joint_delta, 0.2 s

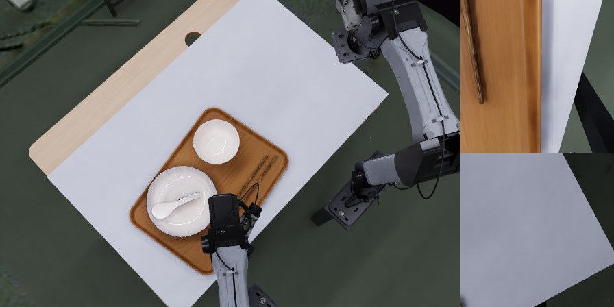R joints -30 81 86 -80 0 0, 242 -370 241, 23 -13 -96, -50 -86 0, 14. L joints -40 74 39 -55 1 41, 138 114 50, -2 0 -100, -99 -16 2, 39. Camera 92 154 1175, 18 -18 -97, -72 -70 0

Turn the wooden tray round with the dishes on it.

R500500500500500500499 L498519469543501495499
